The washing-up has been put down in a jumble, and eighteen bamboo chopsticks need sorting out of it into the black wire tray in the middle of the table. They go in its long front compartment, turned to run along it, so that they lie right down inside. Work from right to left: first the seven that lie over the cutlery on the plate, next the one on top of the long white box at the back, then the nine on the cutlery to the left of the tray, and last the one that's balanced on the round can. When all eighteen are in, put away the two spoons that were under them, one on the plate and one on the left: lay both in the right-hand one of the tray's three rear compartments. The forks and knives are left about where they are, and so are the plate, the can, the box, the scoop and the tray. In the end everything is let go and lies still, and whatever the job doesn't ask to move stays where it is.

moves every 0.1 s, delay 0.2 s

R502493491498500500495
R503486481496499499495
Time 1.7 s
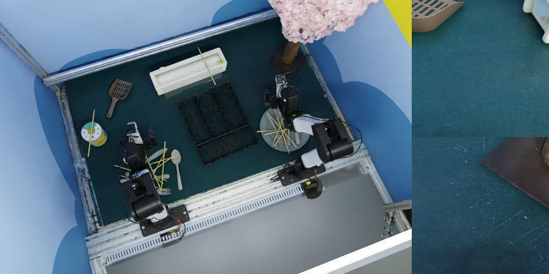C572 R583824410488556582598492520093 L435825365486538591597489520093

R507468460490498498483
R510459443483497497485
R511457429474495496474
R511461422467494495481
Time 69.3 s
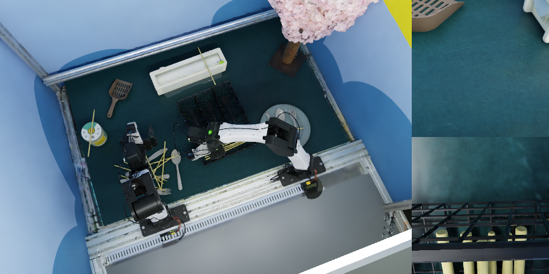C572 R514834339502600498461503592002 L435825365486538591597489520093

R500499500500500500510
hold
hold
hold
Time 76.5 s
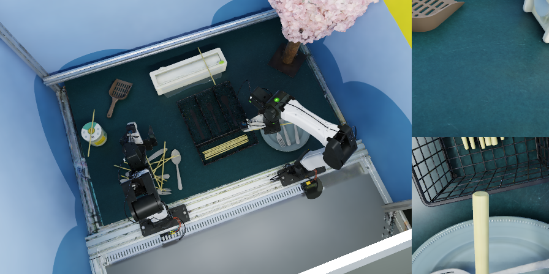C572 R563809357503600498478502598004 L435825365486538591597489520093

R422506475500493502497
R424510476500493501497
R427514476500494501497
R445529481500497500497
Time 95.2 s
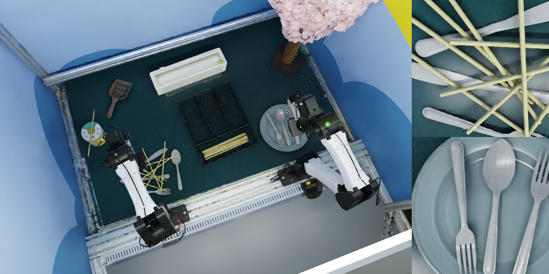C572 R589793359486593534594502535022 L438808316494599508593503537018

hold
L500507508499499500500
L501514516498498500500
L503533535496495498500
L504547551494491498500
L502554557495489499500
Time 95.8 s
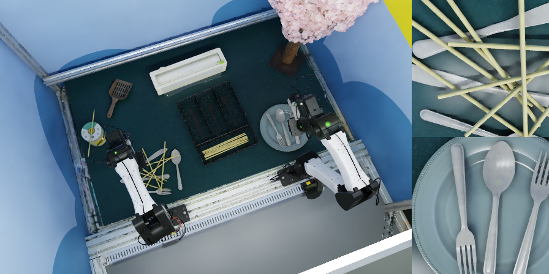C572 R589793359486593534594502535022 L438810318495600505593502538018

L500554557497488501500
L497541544502490503500
L496531532505493504500
L495515521506496504500
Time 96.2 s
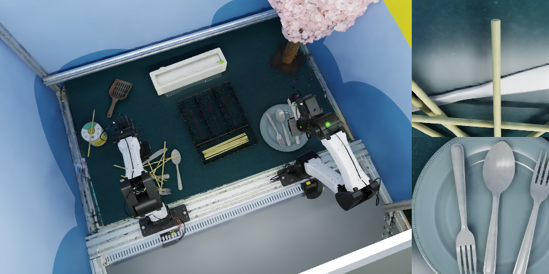C572 R589793359486593534594502535022 L441827329501600494591502542018

L497508513504498504500
L499504508502499503500
L500504505
L500504503
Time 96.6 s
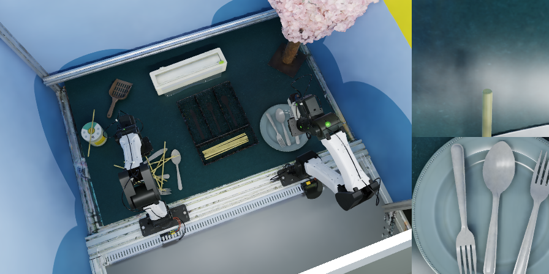C572 R589793359486593534594502535022 L440834336500600497588502547018

L500503502
L500502501
hold
hold
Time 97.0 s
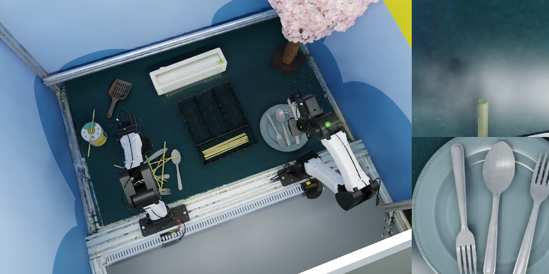C572 R589793359486593534594502535022 L440835336499600498588502547018

hold
hold
hold
hold
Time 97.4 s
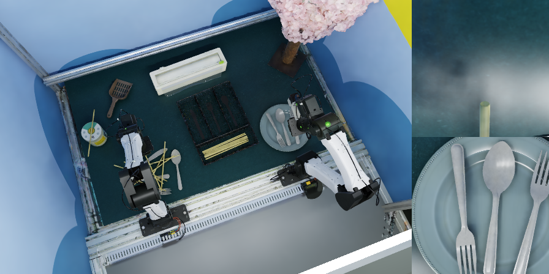C572 R589793359486593534594502535022 L440835336497600498588503547018

L501505500
L501511500
L500514500
L500514501
L499511503
L499509503
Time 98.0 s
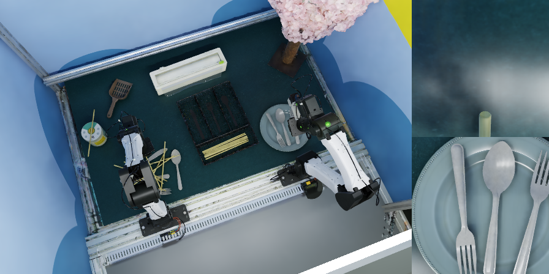C572 R589793359486593534594502535022 L440838336498600496588504547018

L499505503
L499502502
L499500502501499500483
L499500501501499500482
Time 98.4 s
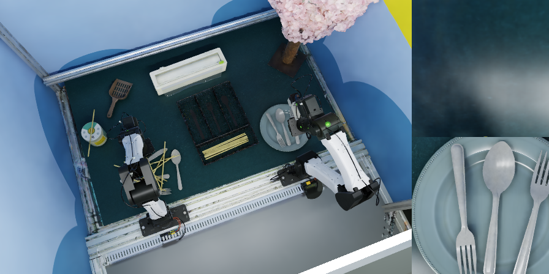C572 R589793359486593534594502535022 L440841336498600497588504547018

L500500501500500500495
hold
hold
hold
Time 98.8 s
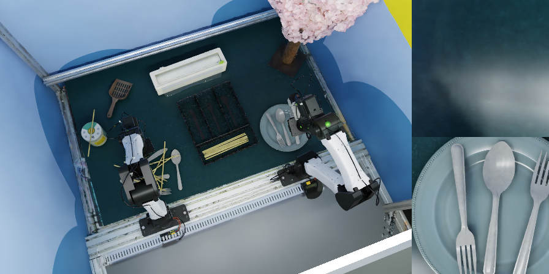C572 R589793359486593534594502535022 L440841336497600497588503547004

L500489500
L500478500
L499453502
L499430503
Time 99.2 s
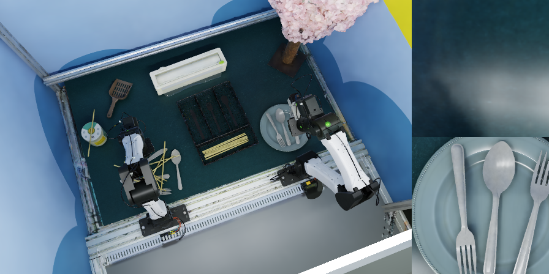C572 R589793359486593534594502535022 L440841336498600497588504547004

L500428501
L502438494
L504465487
L504483486496500498497
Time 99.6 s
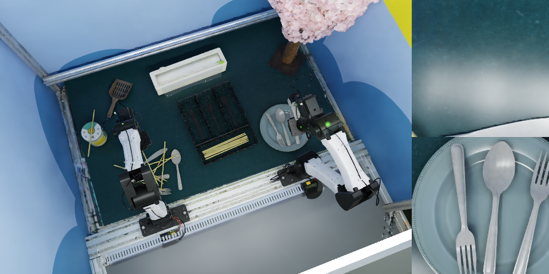C572 R589793359486593534594502535022 L439826340496600500588503547004

L503490490
L501490495
L500490498
L500490500
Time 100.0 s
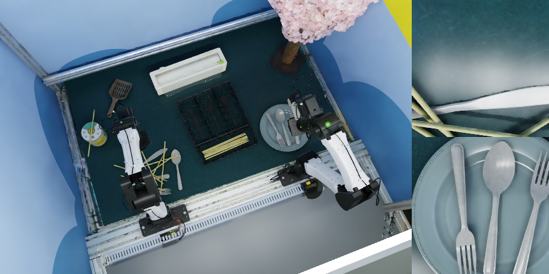C572 R589793359486593534594502535022 L440820337498600496588504547004

L500490501
L500492502503500501497
L500494501
L500498500
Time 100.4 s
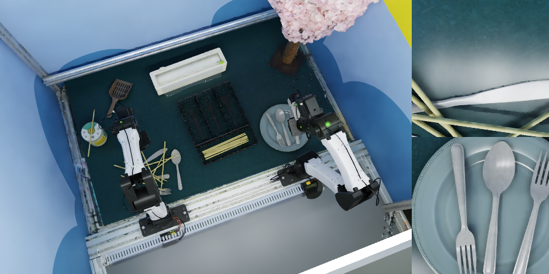C572 R589793359486593534594502535022 L440818337498600496588504547004

hold
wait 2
L511501503500503500497
L521501504500506500497
L546500508500516500497
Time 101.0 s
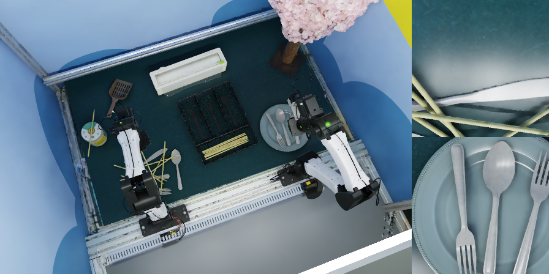C572 R589793359486593534594502535022 L440817337497600498588504547004

L565499510500523499497
L578500511500531499497
L580500511500534500497
L579499512500538500497
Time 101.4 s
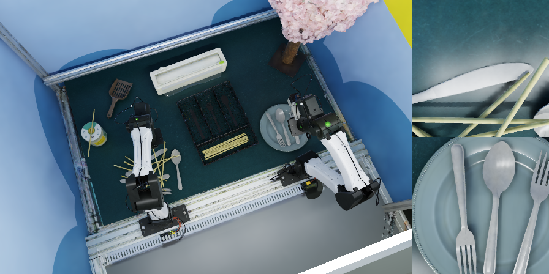C572 R589793359486593534594502535022 L455817341497600499596503528004

L579501515499541500497
L578506514497543501497
L578508512497545502497
L578507511497546502497
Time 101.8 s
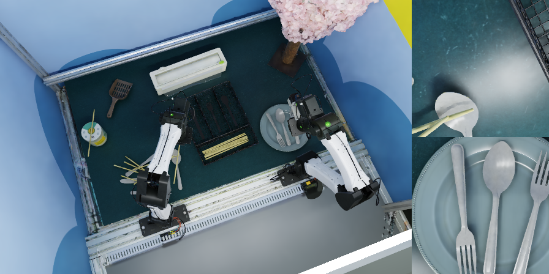C572 R589793359486593534594502535022 L480814345498600504600503491004

L578506511497547502497
L577506512498545502497
L577508510498544502497
L573512508498539503497
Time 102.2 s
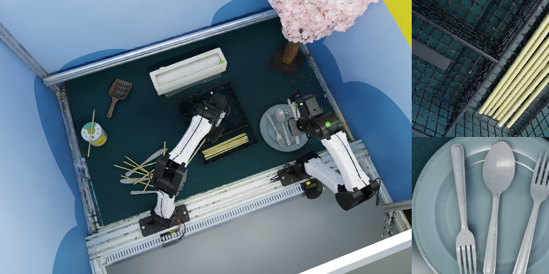C572 R589793359486593534594502535022 L511814352500600506581503441004

L570516506499535503497
L550534502497524505497
L532550497495516507497
L510562494493508508497
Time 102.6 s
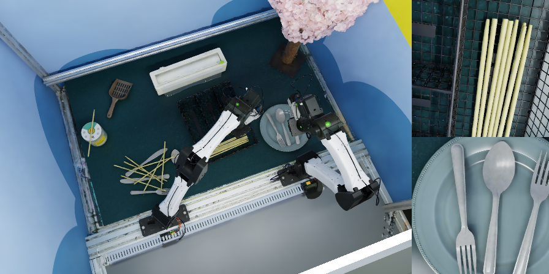C572 R589793359486593534594502535022 L539814358505599509551505414004

L501565496494504506497
L498556499497502504497
L502546503
L505528507
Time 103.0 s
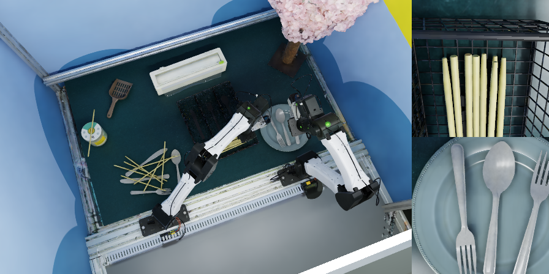C572 R589793359486593534594502535022 L542829355499600501543502410004

L504520506
L502516503
L499516500
L499515499
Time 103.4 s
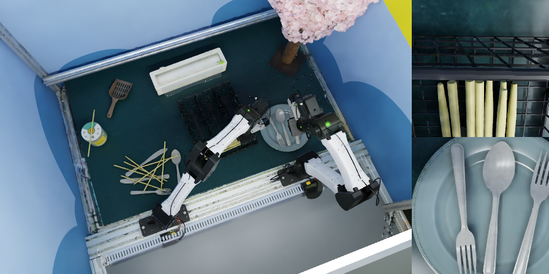C572 R589793359486593534594502535022 L543834356500600503543503410004

L498515499
L498514499
L498512499
L499509499
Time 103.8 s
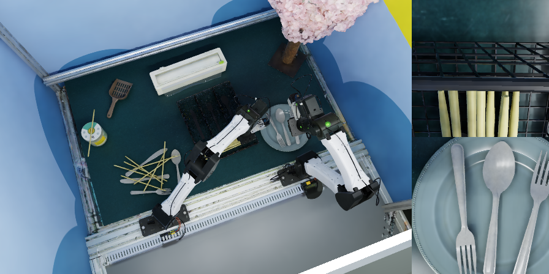C572 R589793359486593534594502535022 L543835356500600504542503409004

L499504499
hold
hold
hold
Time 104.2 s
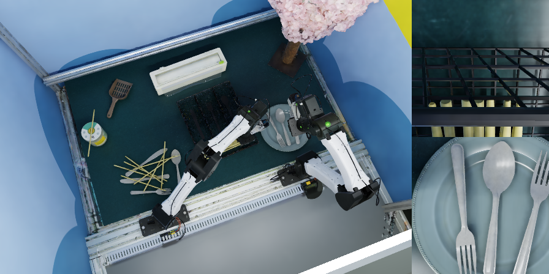C572 R589793359486593534594502535022 L543838356498600502542502409004

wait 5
L500499500500500500514
L500498500500500500512
L500498500500500500509
hold
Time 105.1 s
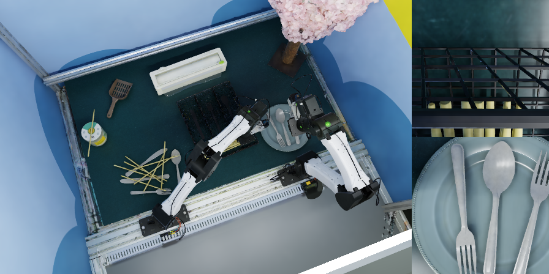C572 R589793359486593534594502535022 L543838356498600502542502409010

L501499501
L501499501
L501489501
L501480501
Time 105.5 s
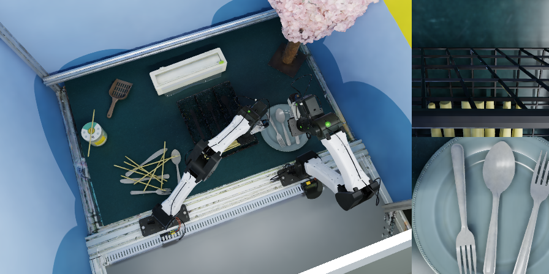C572 R589793359486593534594502535022 L543838356498600502542502409015

L498457501501496499500
L494440499501492500500
L473442493500485501500
L453451486499480502500
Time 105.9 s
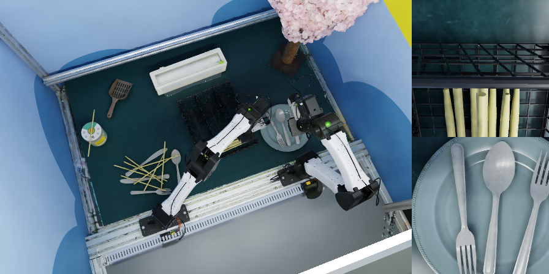C572 R589793359486593534594502535022 L544831357500600504542504410015

L428471478497473503500
L417475484501467500500
L416479490506463497500
L422484495510462496500
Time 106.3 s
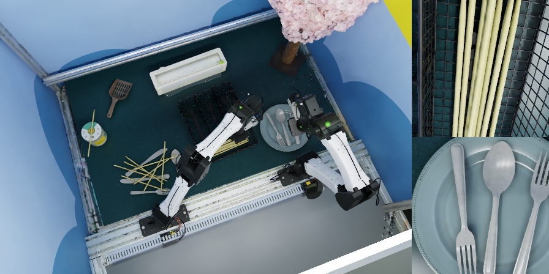C572 R589793359486593534594502535022 L530819351496600500558503418015

L426488496510462495500
L426491496510462496500
L425491495509463496500
L424491494508464496500
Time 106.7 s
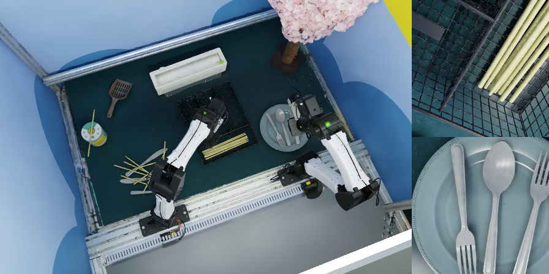C572 R589793359486593534594502535022 L501814345496600503584505446015

L424491493508468496500
L425493491507471496500
L442494492505480497500
L459496494504488497500
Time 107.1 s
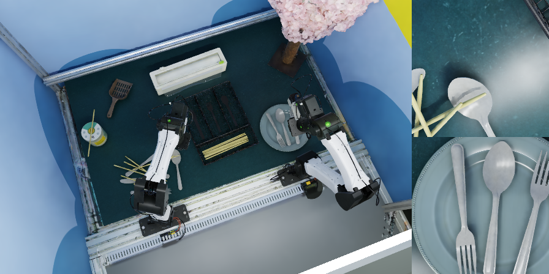C572 R589793359486593534594502535022 L474812341496600507598505482015

L482497498503496497500
L496499499502500497500
L502498501502501498500
L502498501502500498500
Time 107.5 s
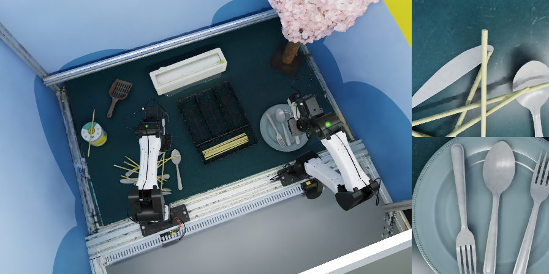C572 R589793359486593534594502535022 L460811339495599509600505498015

L501498501
L501498501
L501498501
hold
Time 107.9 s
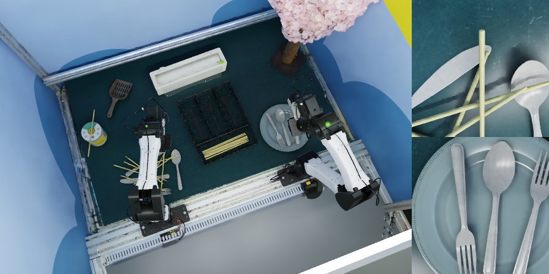C572 R589793359486593534594502535022 L460811339496600509600504497015

hold
hold
hold
hold
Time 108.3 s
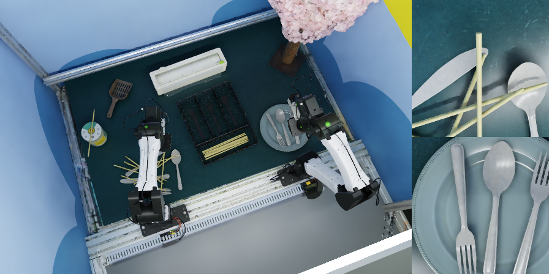C572 R589793359486593534594502535022 L461811339497599511600503498015

hold
L500510498
L500519497
L500541495
L500556497
L500552503503499501500
L499539512506499501500
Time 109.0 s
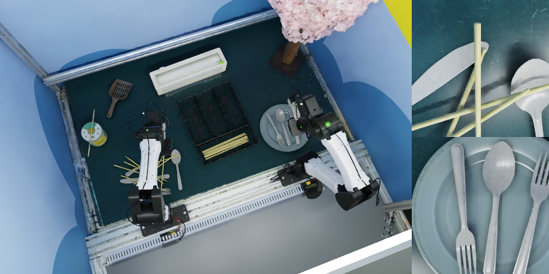C572 R589793359486593534594502535022 L461817336498600508600503498015

L499520519507500501500
L499511515505500501500
L500506510
L500505505
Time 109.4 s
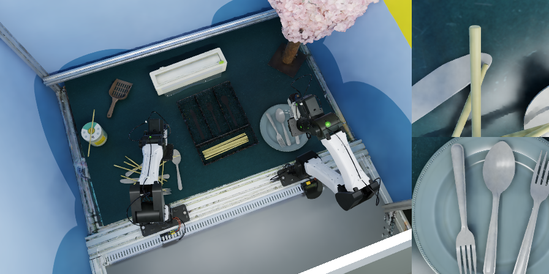C572 R589793359486593534594502535022 L461831335498599511600503498015

L500505502
L500505500
L500505499
L500503499
